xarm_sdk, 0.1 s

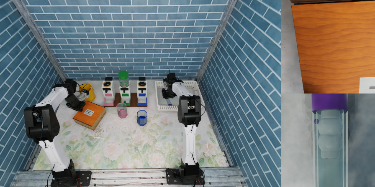R 540 -275 27, 34 5 -94, 18 -98 2, 25. L 391 336 79, 10 -5 -99, -43 -90 0, 0. Camera -120 -62 867, 64 -1 -77, -1 -100 0
right.set_servo_cartesian([540.1, -275.3, 27.3, 178.8, -20.3, 10.8])
right.set_gripper_position(230)
left.set_servo_cartesian([390.9, 335.8, 79.5, 179.9, -6.1, -25.2])
left.set_gripper_position(0)

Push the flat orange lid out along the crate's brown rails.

right.set_servo_cartesian([540.3, -275.3, 27.4, 178.9, -20.4, 10.9])
right.set_gripper_position(126)
left.set_servo_cartesian([383.5, 337.9, 75.2, 180.0, -4.0, -24.3])
